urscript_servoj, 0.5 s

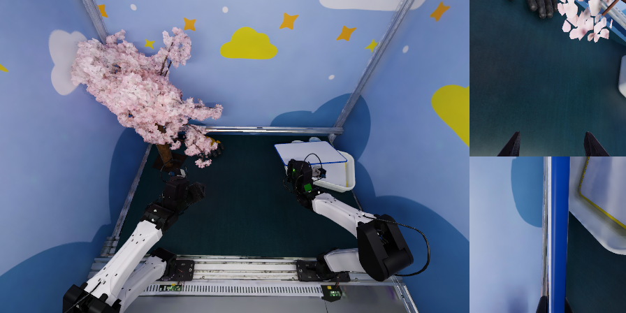R joints 22 80 41 17 27 95, 410 -223 194, 94 -11 -32, -33 -3 -94, 7. L joints -21 49 37 -25 1 -43, 271 199 181, 74 -30 -60, 11 -83 54, 54. Camera -126 55 888, 63 -1 -78, 0 -100 1
servoj([0.3812, 1.3981, 0.7207, 0.3025, 0.4692, 1.6632]) # right
rq_move(237) # right
servoj([-0.3689, 0.8545, 0.6406, -0.4399, 0.0187, -0.7449]) # left
rq_move(112) # left

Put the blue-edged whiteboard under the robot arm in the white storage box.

servoj([0.2941, 1.6139, 0.9042, 0.2972, 0.6977, 1.7479]) # right
rq_move(255) # right
rq_move(110) # left
